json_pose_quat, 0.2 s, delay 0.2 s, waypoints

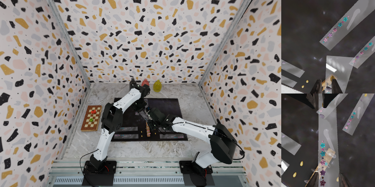R 269 -22 97, 46 32 -83, 57 -82 0, 31. L 361 61 97, -1 1 -100, 63 -78 -2, 15. Camera -122 60 878, 65 -1 -76, 0 -100 1
{"right": {"position": [0.269, -0.022, 0.097], "rotation": [0.086, -0.914, -0.284, -0.278], "gripper": 0.031}, "left": {"position": [0.361, 0.061, 0.097], "rotation": [0.007, -0.943, -0.334, 0.005], "gripper": 0.015}}

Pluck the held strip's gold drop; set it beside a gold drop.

{"right": {"position": [0.272, -0.019, 0.099], "rotation": [0.089, -0.913, -0.282, -0.281], "gripper": 0.020}, "left": {"position": [0.369, 0.058, 0.098], "rotation": [-0.007, -0.941, -0.338, -0.008], "gripper": 0.014}}
